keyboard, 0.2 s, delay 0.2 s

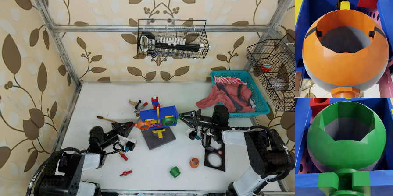R 161 733 472, -94 10 33, -5 -99 16, 16. L -88 735 429, 77 9 63, 3 98 -18, 10. Camera 893, -1 78 63, 100 2 0

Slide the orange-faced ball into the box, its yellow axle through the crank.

R> x3 L> x10
